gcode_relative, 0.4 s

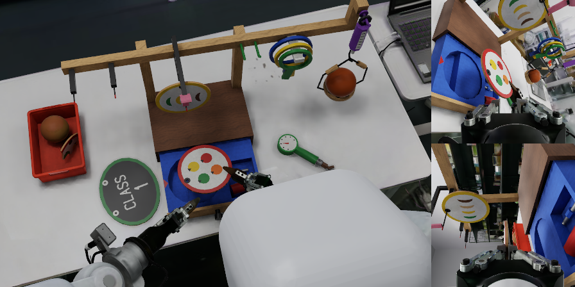R 447 -79 141, 73 68 -6, -9 0 -100, 5. L 370 19 185, 53 -75 -40, -8 -51 85, 28. Camera -31 79 1314, 42 -12 -90, -27 -96 0

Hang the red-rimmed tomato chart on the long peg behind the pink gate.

T1 G91 G1 X-17.7 Y0.4 Z-1.2 A12.2 B-0.3 C-10.8 S0.0
T2 G91 G1 X0.9 Y-0.4 Z1.6 A-1.1 B-0.1 C0.6 S29.3
